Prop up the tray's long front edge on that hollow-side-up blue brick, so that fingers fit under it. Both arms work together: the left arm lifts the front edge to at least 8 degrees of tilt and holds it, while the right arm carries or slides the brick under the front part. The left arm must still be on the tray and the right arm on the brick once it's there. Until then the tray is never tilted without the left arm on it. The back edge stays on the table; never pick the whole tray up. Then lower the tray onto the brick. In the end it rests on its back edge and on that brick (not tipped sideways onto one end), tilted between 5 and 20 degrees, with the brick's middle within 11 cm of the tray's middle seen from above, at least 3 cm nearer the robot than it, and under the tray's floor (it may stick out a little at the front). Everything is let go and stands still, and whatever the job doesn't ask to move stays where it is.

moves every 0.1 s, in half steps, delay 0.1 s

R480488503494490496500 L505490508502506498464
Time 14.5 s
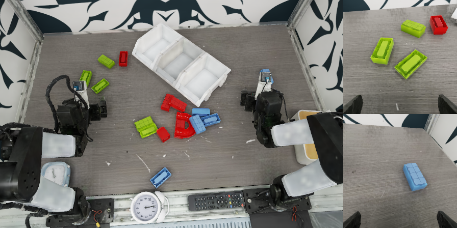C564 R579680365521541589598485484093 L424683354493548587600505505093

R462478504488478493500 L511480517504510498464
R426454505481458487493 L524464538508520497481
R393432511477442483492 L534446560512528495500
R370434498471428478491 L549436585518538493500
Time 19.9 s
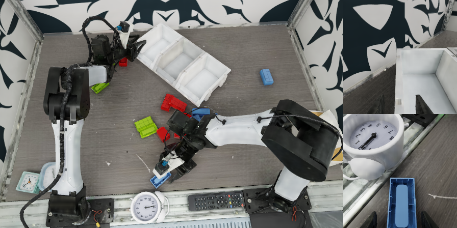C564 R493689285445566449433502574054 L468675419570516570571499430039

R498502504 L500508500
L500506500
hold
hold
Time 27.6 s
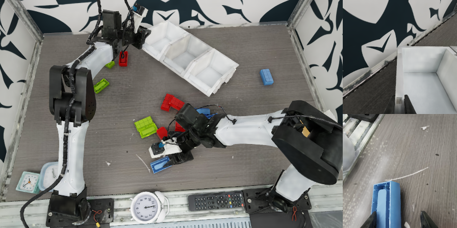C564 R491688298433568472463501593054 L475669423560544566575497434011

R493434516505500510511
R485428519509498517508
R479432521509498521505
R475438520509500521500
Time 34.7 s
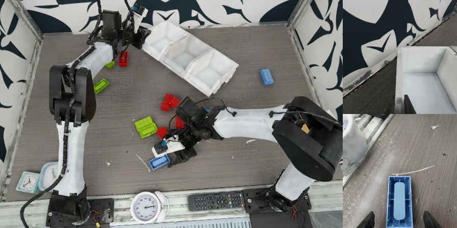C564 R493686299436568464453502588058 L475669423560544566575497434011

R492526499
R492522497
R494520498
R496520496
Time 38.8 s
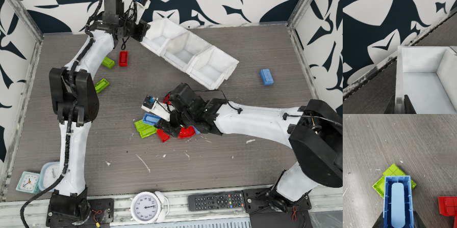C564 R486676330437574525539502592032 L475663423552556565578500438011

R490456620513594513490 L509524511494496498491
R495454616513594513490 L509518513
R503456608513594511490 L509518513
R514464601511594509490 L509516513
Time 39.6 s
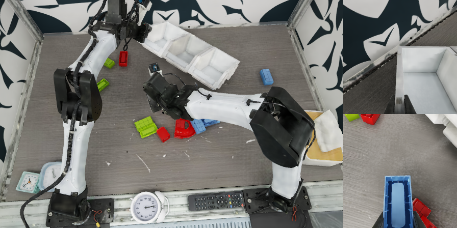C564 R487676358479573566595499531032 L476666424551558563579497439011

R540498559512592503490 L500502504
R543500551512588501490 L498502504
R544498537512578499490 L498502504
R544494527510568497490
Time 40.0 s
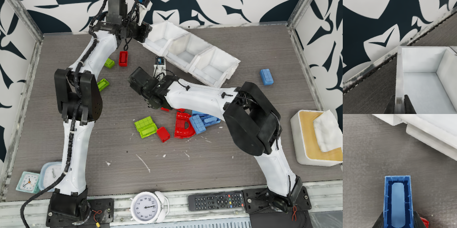C564 R489680366504572569600499495032 L476666424551558564579497439011

R543488519510552495490
R539484515510542495490
R533480510510528495490
R523478511512518495490
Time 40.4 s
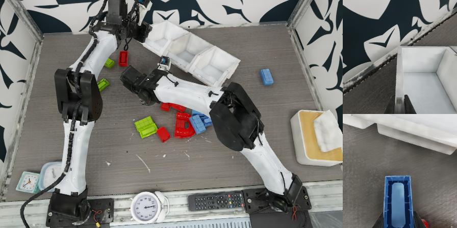C564 R492682369522572565595499469032 L477666424551558564579497439011

R519478511512512495490
R513478515512508495490
R511478517512506495490
R509478517512506495490
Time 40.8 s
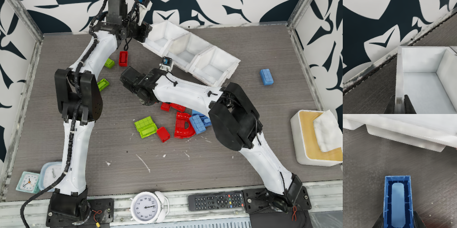C564 R494682368526572564593499464032 L477666425551558564579497439011

R507480514510504495490
R505486510508504497490
R506492506
R504498502
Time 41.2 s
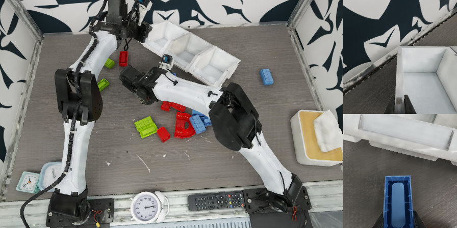C564 R495679370528569567593499462032 L477666425551558564579497439011

hold
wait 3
R506508506
R513514513498504500490
R520520525498508502490
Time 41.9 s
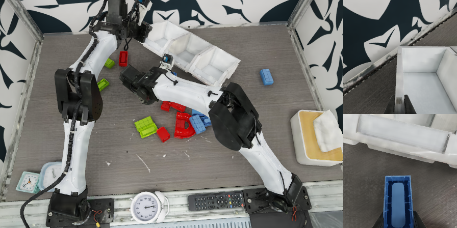C564 R496679371529568567592499461032 L477666425551558564579497439011

R524528534496512502490
R522526537496514504490
R518522535496514504490
R514520527496510504490
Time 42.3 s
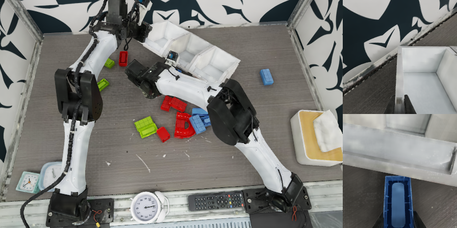C564 R500683377534568565589499455032 L477666425551558564579497439011

R511520521496508502490
R509520517494504502490
R507520514494502502490
R507520510
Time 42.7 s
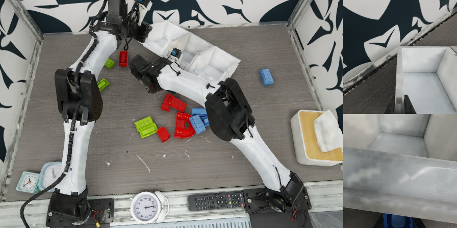C564 R502685382537568563587499450032 L477666425551558564579497439011

R503520508
R500520506
R496522506496496504490
R492518501496496504490
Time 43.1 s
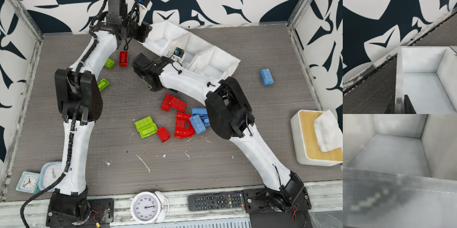C564 R505687384539568562586498448032 L477666425551558564579497439011

R492518497496496504490
R494518496494496502490
R494516494494496502490
R494516494494496502490
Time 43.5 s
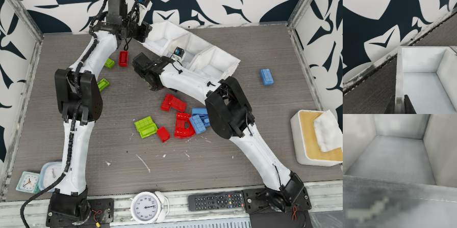C564 R504687385538568563586500448032 L477666425551558564579497439011

R494516494494496502490
R494516494494496502490
R496514494494496502490
R496510496
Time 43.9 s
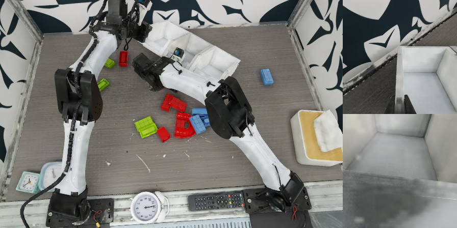C564 R504688384537569562586499449032 L477666425551558564579497439011

R498504498
hold
hold
hold
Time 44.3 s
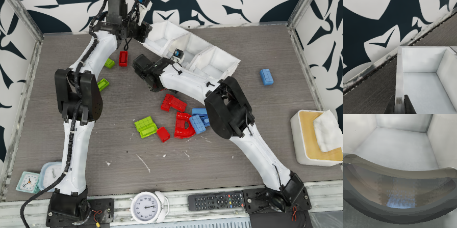C564 R504690384536570561587499450032 L477666425551558564579497439011

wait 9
R500498500502500500515
R500498500502500500515
R500496500500500500514
R498490502
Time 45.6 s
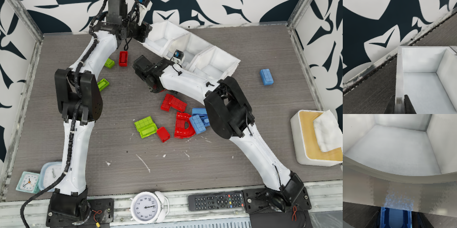C564 R504691384537570561587498450045 L477666425551558564579497439011

R496490502
R498490502
R498490502
R496490502
R492480496
R489468489
R476452472502496502500 L498502496502500500491
R469438456502492502500 L496504494504500498491
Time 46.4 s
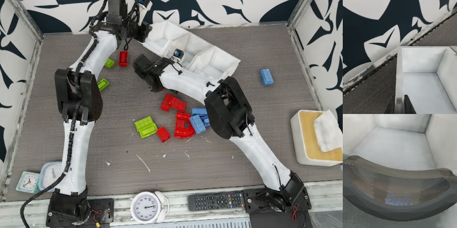C564 R504689383537570561587497450045 L477666425551558564579497439011

R458426437504482500500 L493508490506500496491
R453418427506476502500 L489508483506498494491
R459426425506474500500 L487508481508498495491
R462438435506474500500 L487508479508498495491
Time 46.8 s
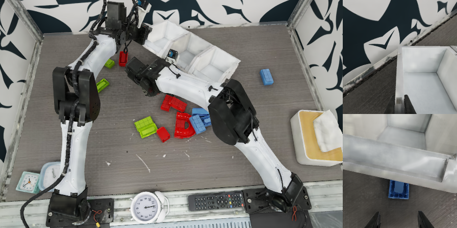C564 R498679374531570564591498458045 L476668424553553566579498439011

R473460454506478498500 L489506479506498494491
R480476465504484498500 L491506481506498494491
R489488481504490498500 L491506483504500494491
R493492492504494498500 L493506484504500496491
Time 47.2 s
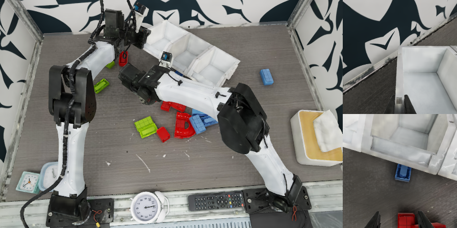C564 R494673366524569568594499467045 L475669422555547569579498439011

R494494496 L493504484504500496491
R494492498 L495504484
R494492498 L495502486500498498531
R494492498 L495500486498498500531
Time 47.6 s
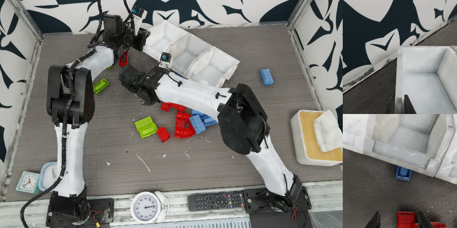C564 R494673366524569568595498468045 L475670422556543570579498439011

R496492498 L495494488498498500522
R498492498 L497482492
R500492500 L498480494
R502494502 L498480494
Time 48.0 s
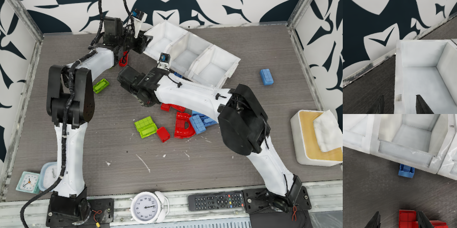C564 R493672365523569569595499470045 L474673421556545570579497439040

R504498502 L498478496
L500480498
L500486500
L500490502
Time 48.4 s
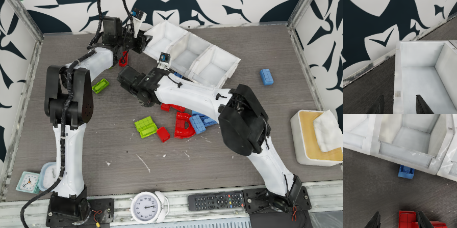C564 R493672365523568569595499470045 L474671420555545570579497439040

L492486494
L487480483
L476464468
L464448460
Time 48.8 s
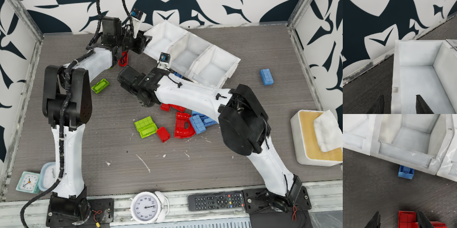C564 R493672366523568570595499469045 L473670418555546570579497439040

L460438459
L464436462
L480452471504506498500
L490476475500508500500
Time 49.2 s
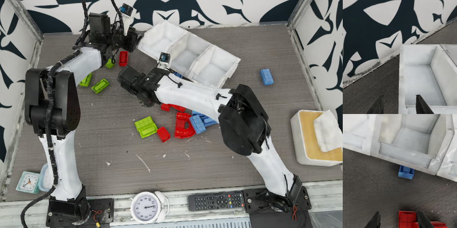C564 R493672366523568570595499469045 L467659412553543573581498442040

L499504482494508500500
L503520486492506499500
L503524488492506499500
L503520490494506500500
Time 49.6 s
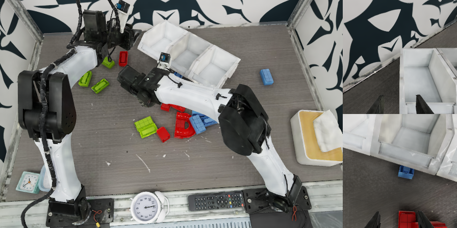C564 R493672365523568570595499470045 L466655410554542573581499441040

L503514492494506500500
L502514494496506500500
L502512494496506500500
L502508498
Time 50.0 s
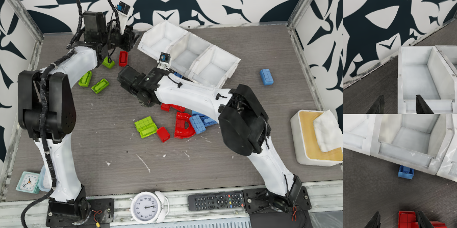C564 R493672366523568570595499470045 L466656410555543572580498440040

L502508498
L502506500
L502504502
L500504504
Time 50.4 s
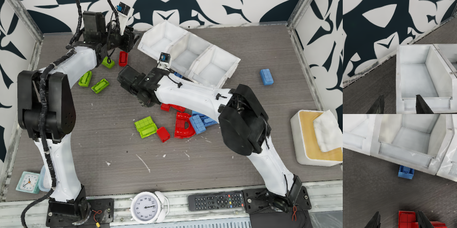C564 R493672365523568570595499470045 L466657409556544570579498439040

L500504504
L500504504
L500504504
L500504504
L500502504
L500502504
L500504504
L500506502
L500508502
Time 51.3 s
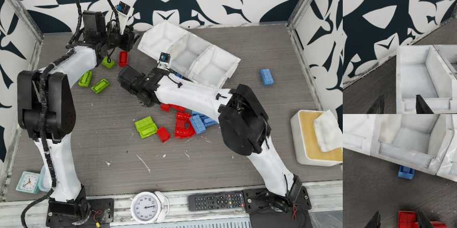C564 R493672366523568570595499470045 L466656409556543570579498439040

L500508502
L500504502
hold
hold
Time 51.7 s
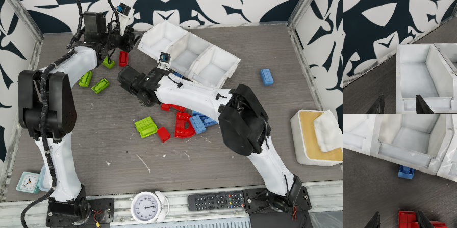C564 R493672366523568570595499469045 L466657409556544570579497439040

hold
hold
hold
hold
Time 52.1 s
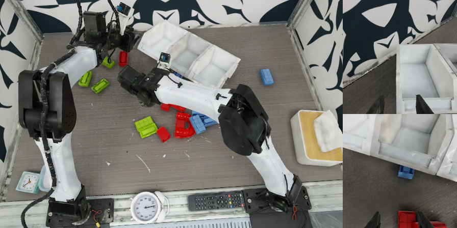C564 R493672366523568570595499469045 L466657409556544570579497439040

hold
hold
hold
hold
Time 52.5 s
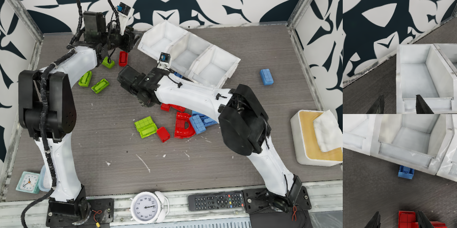C564 R493672366523568570595499469045 L466657409556544570579497439040

hold
hold
hold
hold
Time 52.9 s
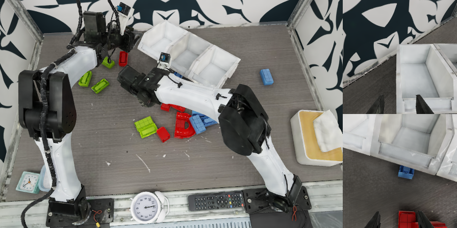C564 R493672366523568570595499469045 L466657409556544570579497439040

done
